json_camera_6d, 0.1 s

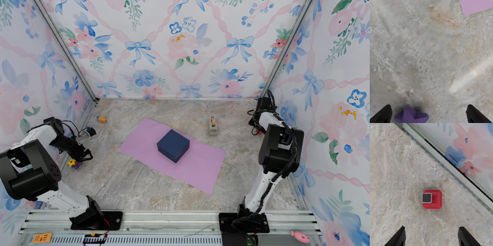R 420 19 926, 41 20 89, 70 55 -45, 57. L -490 147 833, 17 45 88, 76 50 -41, 84. Camera 822, 1 -62 -78
{"right": {"position": [0.420, 0.019, 0.926], "rotation": [0.583, -0.807, -0.088, 0.700, 0.555, -0.449], "gripper": 0.057}, "left": {"position": [-0.490, 0.147, 0.833], "rotation": [0.625, -0.738, 0.254, 0.762, 0.504, -0.407], "gripper": 0.084}}

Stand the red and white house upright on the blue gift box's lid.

{"right": {"position": [0.420, 0.026, 0.936], "rotation": [0.629, -0.769, -0.109, 0.646, 0.596, -0.477], "gripper": 0.057}, "left": {"position": [-0.496, 0.141, 0.820], "rotation": [0.446, -0.860, 0.249, 0.888, 0.390, -0.242], "gripper": 0.084}}
